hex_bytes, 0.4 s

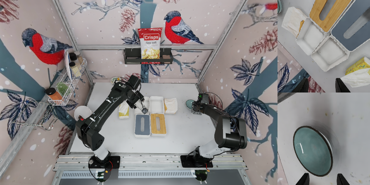R 469 801 523, 18 82 54, -14 57 -81, 40. L 11 614 437, 41 88 25, -71 48 -51, 39. Camera 873, 0 75 66, 100 0 0

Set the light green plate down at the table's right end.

7FA80C6C77E37F67FC8F18008008008008008008F3
